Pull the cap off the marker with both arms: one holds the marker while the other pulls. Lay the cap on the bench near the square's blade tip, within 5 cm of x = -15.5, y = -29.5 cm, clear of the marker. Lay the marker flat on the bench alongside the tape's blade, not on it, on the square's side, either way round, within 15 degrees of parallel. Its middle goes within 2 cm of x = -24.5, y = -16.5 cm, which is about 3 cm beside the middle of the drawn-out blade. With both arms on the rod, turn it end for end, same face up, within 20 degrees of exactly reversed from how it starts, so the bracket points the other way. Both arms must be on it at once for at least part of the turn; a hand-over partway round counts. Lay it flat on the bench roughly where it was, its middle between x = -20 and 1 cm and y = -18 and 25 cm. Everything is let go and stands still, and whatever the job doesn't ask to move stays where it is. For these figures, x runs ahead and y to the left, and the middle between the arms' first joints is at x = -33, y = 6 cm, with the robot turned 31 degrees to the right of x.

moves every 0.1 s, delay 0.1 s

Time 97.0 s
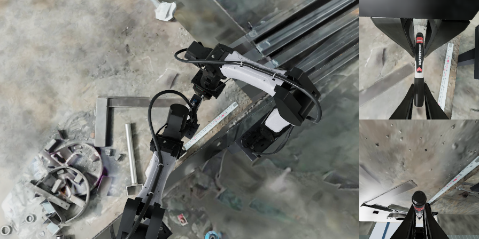C580 R520786318482594471584500446017 L512787306536575555584499446018

L500500500500500500483
L493492496502500500490
L487485493504500500490
L482484486504499500490
L480483480504500500490
R502500504 L478485477504500501490
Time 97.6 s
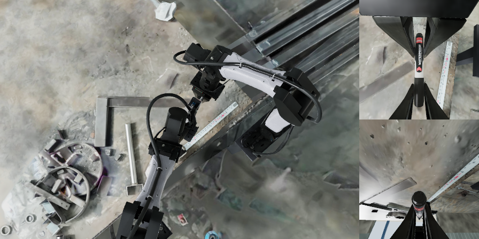C580 R518785315480592467585500447017 L510786302536574557584499447018

R505502509503501498490 L476489475
R505502509504501498490 L469488492502501501490
R504502508503501498490 L463487509502502501490
R504501506 L469486514503502501490
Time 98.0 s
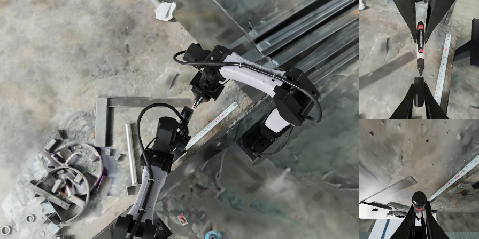C580 R518785316480593469585500447017 L501787296535576555585498448018

R505501503502502498490 L476482525505504501490
R506501499502504498490 L479484534505506501490
R507501496502505498490 L474487541504506501490
R506502497501505498490 L480488530504505501490
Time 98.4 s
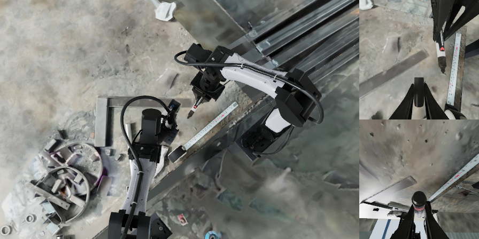C580 R519785315479593470583501444017 L493786304537576554584498446018

R507504494501507497490 L489487533505506501490
R508506490501508497490 L495486539505506501490
R510505487501510496490 L495486546504506501490
R510508487502511496490 L503488543503505501490
